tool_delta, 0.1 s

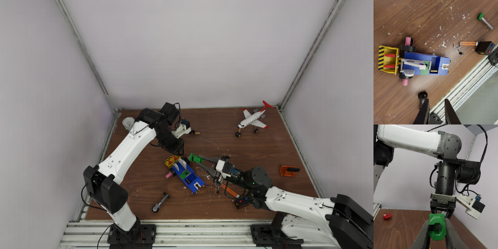R 30 572 299, -90 -27 33, 41 -32 85, 22. L -54 647 378, 38 93 -2, 74 -31 -60, 20. Camera 879, -3 77 64, 100 4 0

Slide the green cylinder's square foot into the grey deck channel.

R432486512485460515489 L489470524504486454499
